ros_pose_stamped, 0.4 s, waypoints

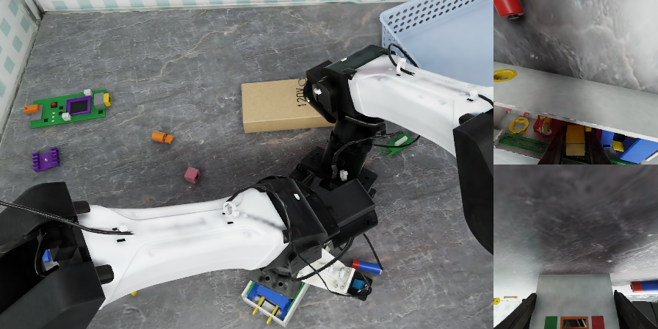R 275 -34 32, -47 26 -84, -49 -87 0, 72. L 200 23 37, 19 7 -98, -92 37 -15, 23. Camera -1 5 713, 47 11 -88, 6 -99 -9
right_pose: {position: {x: 0.2747, y: -0.0335, z: 0.0322}, orientation: {x: -0.930, y: 0.241, z: 0.270, w: 0.070}}
right_gripper: {position: 0.0722}
left_pose: {position: {x: 0.1999, y: 0.0233, z: 0.0366}, orientation: {x: -0.561, y: 0.821, z: -0.025, w: 0.101}}
left_gripper: {position: 0.0235}

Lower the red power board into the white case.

right_pose: {position: {x: 0.2746, y: -0.0335, z: 0.0284}, orientation: {x: -0.932, y: 0.243, z: 0.262, w: 0.067}}
right_gripper: {position: 0.0620}
left_pose: {position: {x: 0.2039, y: 0.0215, z: 0.0449}, orientation: {x: -0.525, y: 0.851, z: -0.005, w: 0.008}}
left_gripper: {position: 0.0169}
